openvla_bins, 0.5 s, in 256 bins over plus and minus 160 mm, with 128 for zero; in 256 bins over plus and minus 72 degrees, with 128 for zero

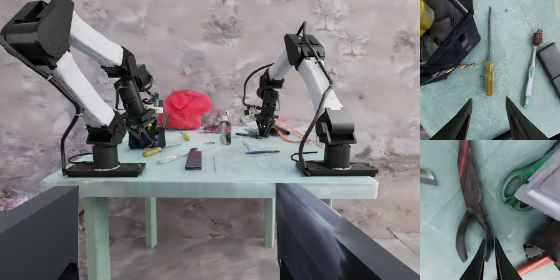R 237 -26 1137, -12 93 34, 69 -16 70, 13. L -214 -11 838, 19 85 50, 86 10 -51, 52. Camera 236, 0 -98 -21

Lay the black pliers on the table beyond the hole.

128 128 128 128 128 128 0 128 128 128 128 128 128 148
